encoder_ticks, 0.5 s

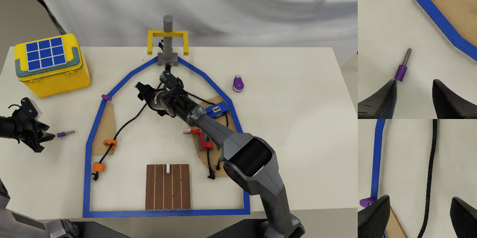R joints 38 128 -101 1 33 73, 435 71 101, 45 36 -82, -41 -73 -55, 60. L joints 36 106 -65 -30 64 102, 315 399 97, 24 -40 -88, -78 -62 7, 35. Camera 9 14 857, 42 -5 -90, -2 -100 5
2480,3500,899,2060,2425,2879,60,2453,3252,1306,1709,2772,3207,35

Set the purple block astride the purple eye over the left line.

2421,3485,957,1947,2343,2862,61,2453,3334,1268,1713,2729,3310,36
